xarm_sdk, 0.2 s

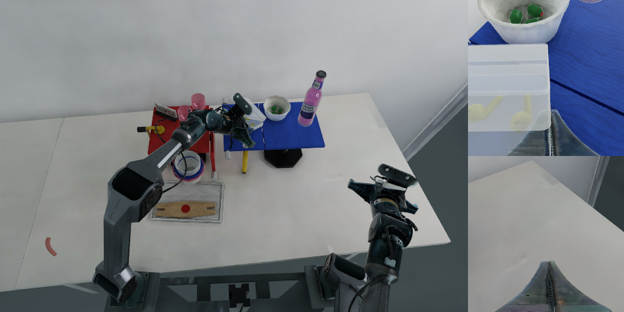R 200 -409 252, 73 -41 -54, -48 -88 1, 0. L 443 -74 200, 38 -64 -67, -86 -51 0, 2. Camera -123 11 916, 54 -3 -84, -4 -100 1
right.set_servo_cartesian([199.8, -408.6, 251.8, 179.3, -57.2, -28.3])
right.set_gripper_position(0)
left.set_servo_cartesian([442.6, -74.3, 200.0, -179.8, -47.9, -59.7])
left.set_gripper_position(18)

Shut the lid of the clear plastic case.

right.set_servo_cartesian([197.1, -418.4, 252.5, 178.2, -56.9, -29.5])
left.set_servo_cartesian([444.1, -75.9, 200.5, -179.4, -48.4, -60.0])
left.set_gripper_position(0)
